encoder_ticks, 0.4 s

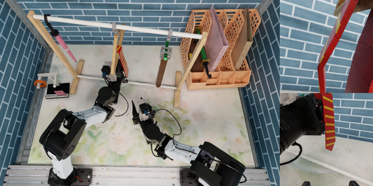R joints 56 98 33 61 33 3, 318 -4 183, 92 38 -5, 38 -93 0, 39. L joints -30 117 56 72 -21 -11, 493 85 232, 97 -15 21, -20 -95 25, 3. Camera 53 -17 922, 38 0 -92, 1 -100 0
2689,3166,2424,2743,2425,2078,39,1705,3375,2691,2870,1805,1927,3

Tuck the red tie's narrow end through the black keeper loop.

2689,3166,2424,2743,2425,2078,40,1709,3353,2691,2845,1811,1899,0
